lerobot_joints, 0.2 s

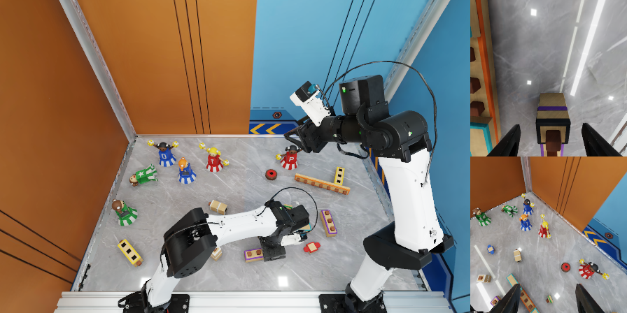R joints 27 102 150 -84 -14 -16, 330 -93 453, 59 57 -57, 73 -68 8, 58. L joints -66 117 92 -64 0 15, 164 -53 55, 1 -1 -100, -99 -16 -1, 63. Camera -122 63 883, 64 0 -77, 0 -100 0
{"right_j1.pos": 26.5, "right_j2.pos": 102.0, "right_j3.pos": 149.9, "right_j4.pos": -83.6, "right_j5.pos": -13.9, "right_j6.pos": -16.0, "right_grip.pos": 62, "left_j1.pos": -65.8, "left_j2.pos": 117.3, "left_j3.pos": 92.1, "left_j4.pos": -63.6, "left_j5.pos": -0.3, "left_j6.pos": 15.2, "left_grip.pos": 67}

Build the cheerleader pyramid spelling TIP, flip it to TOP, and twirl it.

{"right_j1.pos": 26.5, "right_j2.pos": 101.6, "right_j3.pos": 148.5, "right_j4.pos": -82.7, "right_j5.pos": -13.9, "right_j6.pos": -16.1, "right_grip.pos": 63, "left_j1.pos": -65.8, "left_j2.pos": 117.7, "left_j3.pos": 91.4, "left_j4.pos": -63.7, "left_j5.pos": -0.6, "left_j6.pos": 15.2, "left_grip.pos": 68}
